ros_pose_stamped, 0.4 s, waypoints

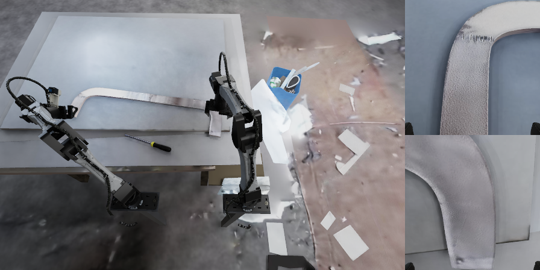R 409 -123 93, 0 0 -100, -13 -99 0, 93. L 434 647 85, 72 -8 -69, -8 -100 3, 93. Camera -181 -32 989, 47 -1 -88, 2 -100 2
right_pose: {position: {x: 0.4087, y: -0.1227, z: 0.0928}, orientation: {x: -0.998, y: 0.066, z: 0.001, w: 0.002}}
right_gripper: {position: 0.0932}
left_pose: {position: {x: 0.4338, y: 0.6468, z: 0.0846}, orientation: {x: 0.920, y: -0.028, z: 0.391, w: 0.031}}
left_gripper: {position: 0.0926}

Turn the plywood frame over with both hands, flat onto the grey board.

right_pose: {position: {x: 0.4037, y: -0.1197, z: 0.0877}, orientation: {x: -0.998, y: 0.066, z: 0.021, w: -0.003}}
left_pose: {position: {x: 0.4409, y: 0.6504, z: 0.0868}, orientation: {x: 0.909, y: -0.051, z: 0.413, w: 0.034}}
left_gripper: {position: 0.0932}
